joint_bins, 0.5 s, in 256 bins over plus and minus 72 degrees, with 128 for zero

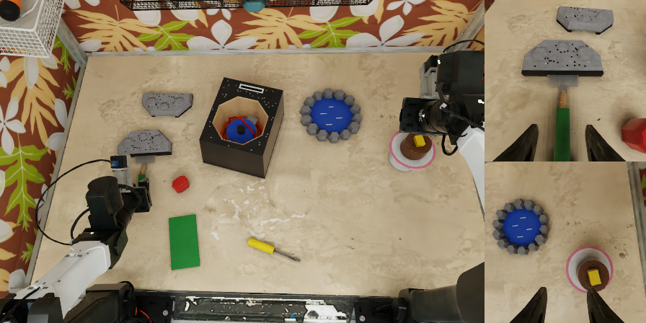R joints -3 90 83 -52 0 3, 396 -322 206, 50 -4 -86, -9 -100 0, 42. L joints 3 67 13 16 -1 0, 300 321 54, 77 5 -63, 6 -100 0, 52. Camera 3 0 866, 40 6 -91, 3 -100 -5

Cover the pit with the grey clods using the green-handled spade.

128 128 128 128 128 128 115 128 151 138 127 128 128 144
